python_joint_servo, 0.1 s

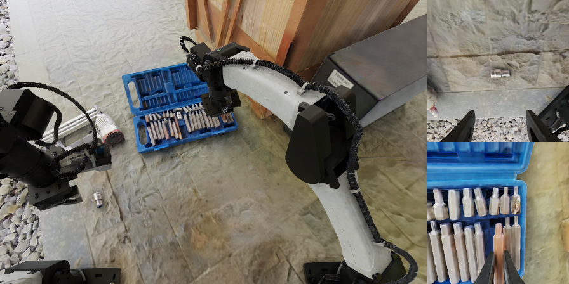R joints 35 145 134 -69 14 19, 454 -37 50, 28 -10 -96, 23 -96 16, 11. L joints 0 72 55 -73 1 64, 192 309 113, 0 -2 -100, -90 -44 1, 58. Camera 45 4 561, 50 -2 -86, -2 -100 1
right.servo_j([0.615, 2.527, 2.332, -1.200, 0.246, 0.340])
right.gripper.move(0.011)
left.servo_j([-0.005, 1.260, 0.960, -1.270, 0.015, 1.116])
left.gripper.move(0.058)

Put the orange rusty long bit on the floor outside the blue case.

right.servo_j([0.614, 2.287, 1.960, -1.008, 0.239, 0.329])
right.gripper.move(0.000)
